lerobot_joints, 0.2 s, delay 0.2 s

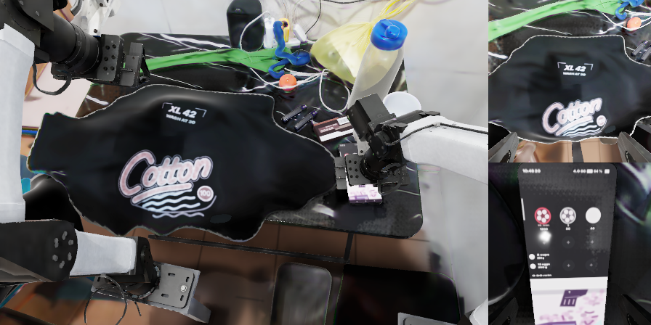R joints 34 105 63 -39 4 19, 300 -115 29, 17 4 -98, 24 -97 0, 95. L joints 13 76 99 -84 6 10, 274 340 324, 48 0 -88, 0 -100 0, 95. Camera -81 10 727, 47 18 -86, 21 -97 -9
{"right_j1.pos": 33.6, "right_j2.pos": 105.1, "right_j3.pos": 63.2, "right_j4.pos": -38.5, "right_j5.pos": 3.5, "right_j6.pos": 18.9, "right_grip.pos": 100, "left_j1.pos": 12.5, "left_j2.pos": 76.4, "left_j3.pos": 98.7, "left_j4.pos": -84.3, "left_j5.pos": 6.0, "left_j6.pos": 10.3, "left_grip.pos": 100}

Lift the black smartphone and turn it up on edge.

{"right_j1.pos": 33.6, "right_j2.pos": 106.5, "right_j3.pos": 60.2, "right_j4.pos": -33.7, "right_j5.pos": 3.9, "right_j6.pos": 19.0, "right_grip.pos": 100, "left_j1.pos": 12.5, "left_j2.pos": 76.4, "left_j3.pos": 98.7, "left_j4.pos": -84.3, "left_j5.pos": 6.0, "left_j6.pos": 10.3, "left_grip.pos": 100}
